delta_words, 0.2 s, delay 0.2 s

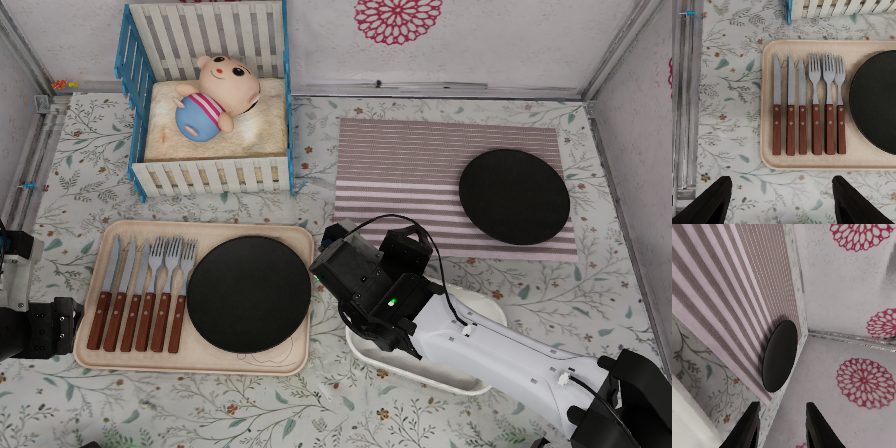R 132 701 330, 38 47 80, 23 -88 41, 34. L -360 666 204, 2 85 53, 100 0 -3, 73. Camera 858, 2 89 45, 100 -3 0

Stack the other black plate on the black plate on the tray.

R right 42 down 17 away 56 tipnear 4 cw 21 open 1 L right 0
